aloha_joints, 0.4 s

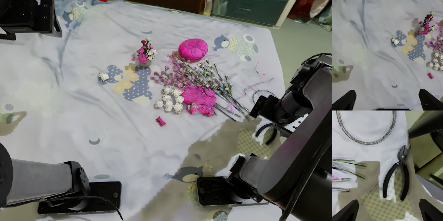R joints -39 68 38 -48 1 0, 167 -330 58, 15 -12 -98, -63 -77 0, 90. L joints 13 77 98 -85 7 10, 272 243 305, 44 -2 -90, 1 -100 3, 92. Camera -80 -2 562, 52 -4 -85, -5 -100 2
[0.222, 1.337, 1.704, -1.481, 0.126, 0.175, 1.00, -0.680, 1.184, 0.667, -0.843, 0.013, 0.007, 0.98]

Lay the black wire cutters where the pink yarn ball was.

[0.222, 1.337, 1.704, -1.481, 0.126, 0.175, 1.00, -0.725, 1.147, 0.556, -0.650, -0.007, -0.070, 0.92]
